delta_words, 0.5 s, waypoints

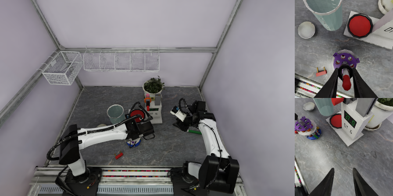R 184 715 402, -53 76 38, 58 -1 82, 44. L -92 748 344, -16 87 46, 94 -1 34, 31. Camera 886, 0 77 64, 100 0 0

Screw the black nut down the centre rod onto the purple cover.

R away 1 tipaway 0 close 1 L down 24 away 2 tipleft 1 close 31
